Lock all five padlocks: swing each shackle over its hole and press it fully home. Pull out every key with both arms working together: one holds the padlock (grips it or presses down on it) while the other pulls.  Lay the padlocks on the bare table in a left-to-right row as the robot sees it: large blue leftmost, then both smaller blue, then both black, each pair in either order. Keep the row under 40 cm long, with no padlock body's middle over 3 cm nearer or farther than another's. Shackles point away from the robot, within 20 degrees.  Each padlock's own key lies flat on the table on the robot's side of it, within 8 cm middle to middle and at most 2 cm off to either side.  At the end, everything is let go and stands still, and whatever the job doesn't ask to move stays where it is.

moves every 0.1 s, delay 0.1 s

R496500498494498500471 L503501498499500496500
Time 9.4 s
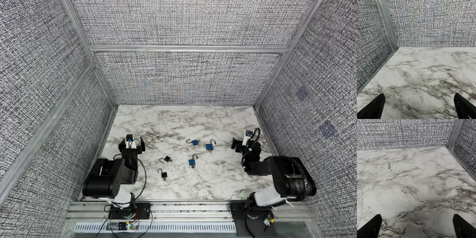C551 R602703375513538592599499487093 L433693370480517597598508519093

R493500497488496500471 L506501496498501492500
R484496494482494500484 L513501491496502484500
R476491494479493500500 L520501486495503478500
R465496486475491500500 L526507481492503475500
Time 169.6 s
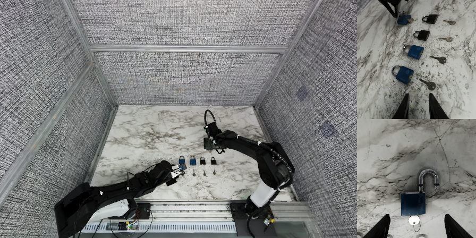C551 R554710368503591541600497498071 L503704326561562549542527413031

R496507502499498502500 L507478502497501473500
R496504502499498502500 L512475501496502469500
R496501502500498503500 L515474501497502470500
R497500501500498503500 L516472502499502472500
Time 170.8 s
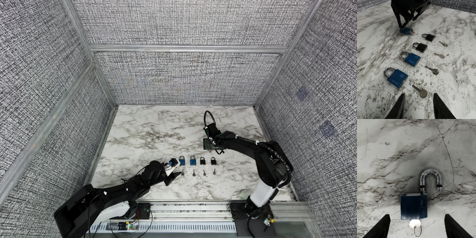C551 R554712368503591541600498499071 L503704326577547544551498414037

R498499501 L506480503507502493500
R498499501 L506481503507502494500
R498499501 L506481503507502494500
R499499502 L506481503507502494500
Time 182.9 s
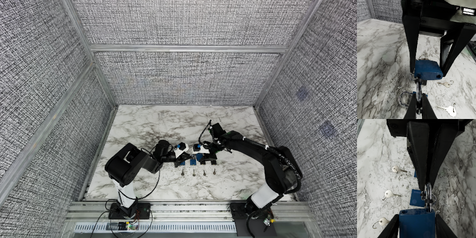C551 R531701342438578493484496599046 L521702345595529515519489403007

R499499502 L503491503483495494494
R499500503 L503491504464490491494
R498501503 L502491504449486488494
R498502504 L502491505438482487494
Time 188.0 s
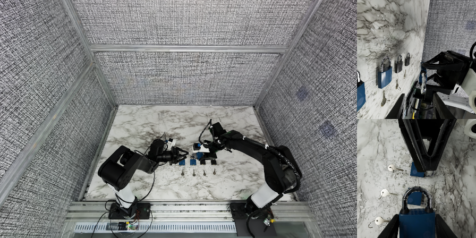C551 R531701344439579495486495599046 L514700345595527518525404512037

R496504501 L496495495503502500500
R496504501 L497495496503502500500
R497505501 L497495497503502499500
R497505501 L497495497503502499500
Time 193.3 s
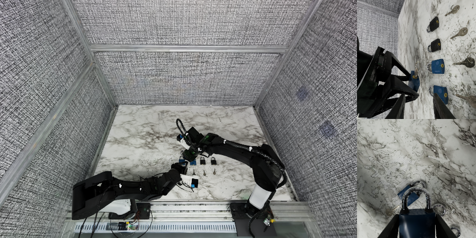C551 R513703346467593518567510574046 L514697329555540573497589454037

R500499512499533487490 L482494505512463511500
R502500511498533487490 L481493506513463510500
R505500510498533486490 L481492506513464511500
R508500508499533485490 L481494505513468510500
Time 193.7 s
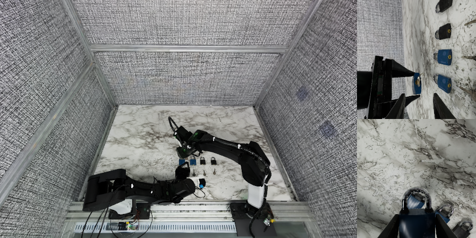C551 R507703348479596519585508552046 L514696329528537588498592462037

R510499506499532485490 L480495504512473510500
R514500504499531484490 L479497506511481508500
R517499504499531484490 L481497508509487506500
R520499504500526485490 L485497511508491504500
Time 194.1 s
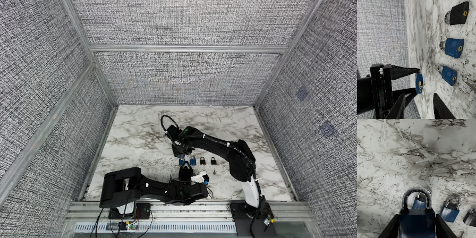C551 R504703350492598517597504525046 L513695330507533594498594467037

R521499502501520486490 L490498512506494503500
R522499501502514487490 L491500513506495503500
R519498502503511488490 L492501511505496503500
R517498504504507490490 L494502510505496503500
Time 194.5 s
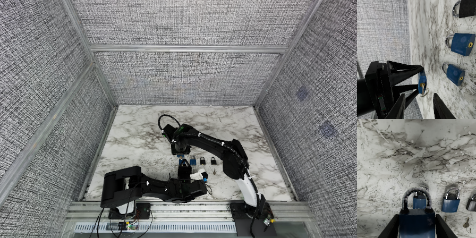C551 R505703349500599512600499506046 L511695334504531595499595469037

R516498505505504490490 L496502510504496503500
R515498505505502491490 L496503508504497503500
R515498505505501491490 L495503505503497503500
R514498506506500492490 L495503502503498503500
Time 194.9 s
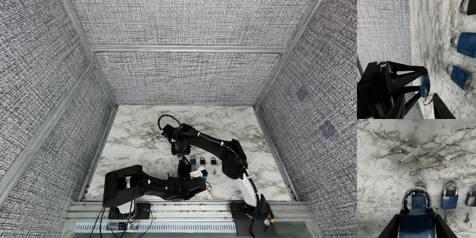C551 R505703349503599511600497501046 L511695336503529596499596471037

R513498506506500492490 L496503501502497503500
R513499506506500492490 L495504501502497503500
R513499506506500492490 L495504501502497502500
R513499506506499492490 L495504501502497502500
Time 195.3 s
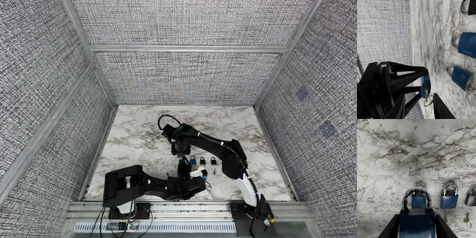C551 R505703349503599511600497501046 L511695336503528596499596472037

R513499506506499492490 L495504501502497503500
R513499506506499492490 L495504501502497503500
R513499506506499492490 L495505501502497503500
R513499506506499492490 L495505501502497503500
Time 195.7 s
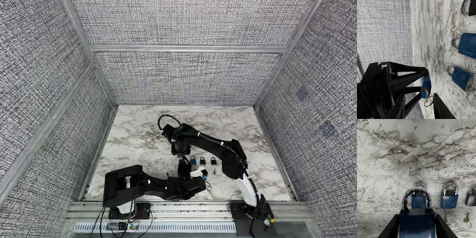C551 R506703349503599511600497501046 L511695336503528596499596472037

R513499506505499492490 L494505501502497503500
R512499504504500493490 L494504501501497503500
R509499504503500495490 L494504501501497503500
R507499503502500496490 L494504500501497503500
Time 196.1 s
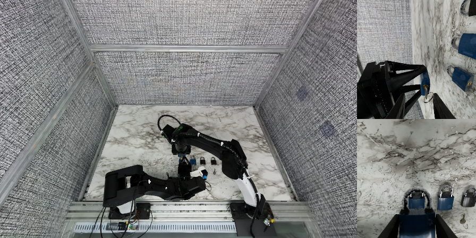C551 R507703350506599514600494501046 L511695337503528596499596472037

R506500503502500496490 L494504500502497503500
R506500503502500497490 L494504500502497503500
R505500503502500497490 L494504500502497503500
R504499503502500497490 L494504500502497503500
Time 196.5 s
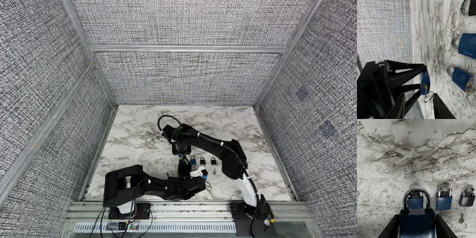C551 R507703350507599514600493501046 L511695337503528596499596472037

R505500503502500497490 L494504500502497503500
R504500503502500497490 L494503500502497502500
R504500504502500497490 L495501500502497502500
R504499504502500497490 L496499500501497501500
R504499504502500497490 L497499500
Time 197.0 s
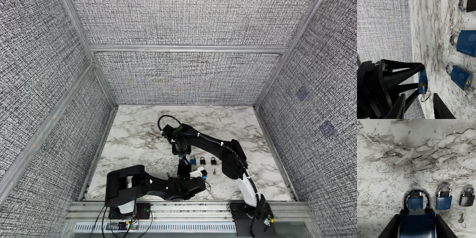C551 R507703350507599514600493501046 L511696337502528596497596472037

R504499504503500497490 L498499500
R503499504503500498490 L499497501
R503499504503500498490 L500497501
R503499504502500498490 L500496501
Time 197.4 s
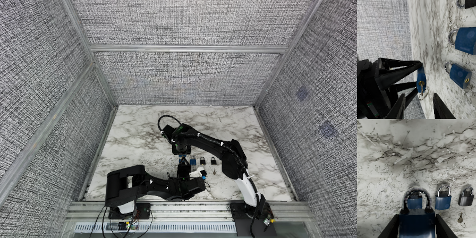C551 R508703350508599514600492501046 L510697337501529596496596472037

R504499503502500497490 L500496501
R504499503502500497490 L500496501
R503499504502500498490 L500498504501499499500
R503499504502500498490 L500499507
R503499504502500498490 L500502512500500498500
R503499504502500498490 L500506515
R503499504502500498490 L501508514
R503499504502500498490 L505506512
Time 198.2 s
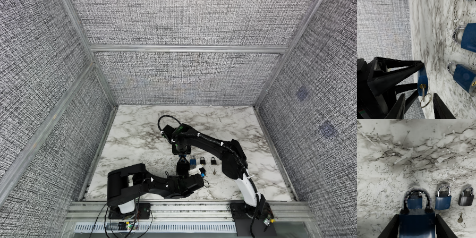C551 R508703350508599514600492501046 L508698340499528596497596472037

R503499504502500498490 L507503507499503498500
R502500503 L507500504499502498500
R501500502 L505500501
R501500502 L504500501
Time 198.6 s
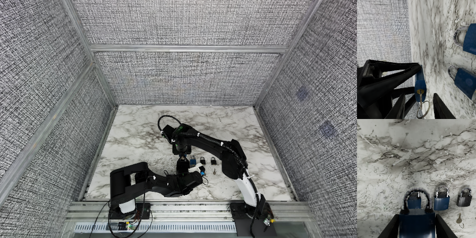C551 R508703350509598515600491501046 L509699342500528596497596472037

L504500501500501499462
L504500501500501499462
L504500501500501498485
L503498501
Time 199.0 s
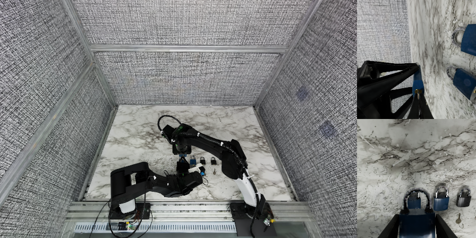C551 R508703350509598516600491501046 L509700342501529596496596471001

L503498501
L503498501
L503497499
L503496497
L503495492
L502494488
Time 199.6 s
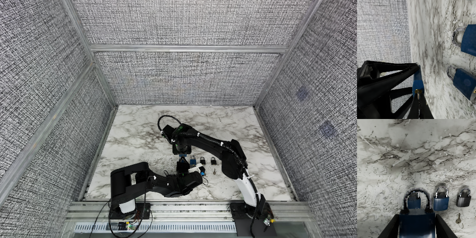C551 R508703350509598516600490501046 L509700342501529596497596471001

L501492483
L501490480
R499497501 L500488481
R499497501 L500488482
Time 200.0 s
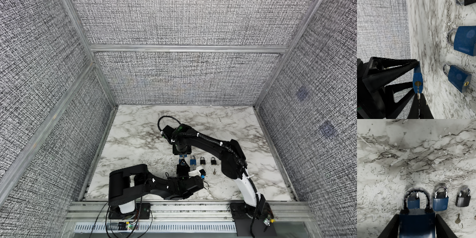C551 R509703350511598515599489501046 L509699338502529596497596471001

R499497500 L499489486
L498488490
R497500499502500501490 L495489494499498498499
R494501498503500501490 L494491496497498498499
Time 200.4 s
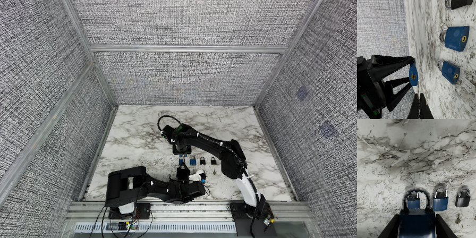C551 R509703350510598516599489501046 L509699333502531595496595470001

R487504496506500501490 L489495495493498498499
R482508493508500500490 L486501494489499498499
R476512491509500500490 L480507492485499498499
R473517491510501500490 L475511491483499499499
